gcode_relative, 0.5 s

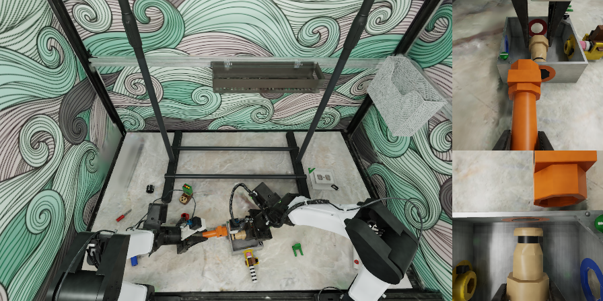R 221 -10 33, -7 47 -88, 99 17 1, 29. L 213 143 46, 16 -86 -49, -98 -19 0, 22. Camera -52 74 844, 63 -1 -78, -1 -100 1

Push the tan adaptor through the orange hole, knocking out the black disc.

T1 G91 G1 X1.3 Y1.1 Z-0.4 A0.0 B0.0 C0.0 S0.0
T2 G91 G1 X2.4 Y-1.8 Z1.0 A0.2 B-0.4 C0.1 S0.0
